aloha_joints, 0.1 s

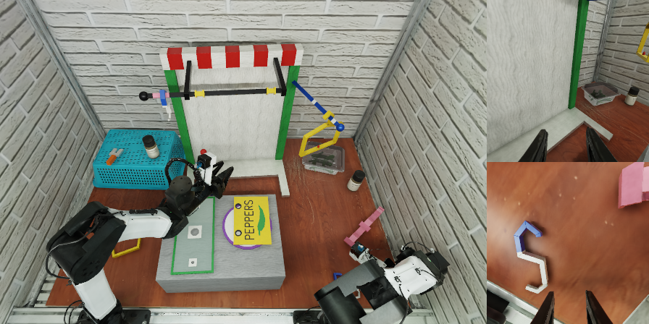R joints -66 68 35 -56 -18 -105, 114 -436 60, 27 10 -96, 62 -78 9, 30. L joints -36 103 47 56 2 -5, 405 -2 220, 78 -62 0, -62 -78 9, 36. Camera -115 -57 903, 62 0 -78, 0 -100 1
[-0.632, 1.795, 0.822, 0.974, 0.043, -0.081, 0.40, -1.150, 1.193, 0.618, -0.978, -0.310, -1.829, 0.33]

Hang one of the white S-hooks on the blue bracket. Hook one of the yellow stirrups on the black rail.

[-0.675, 1.860, 0.915, 1.026, 0.088, -0.074, 0.40, -1.195, 1.222, 0.621, -1.056, -0.255, -1.967, 0.33]
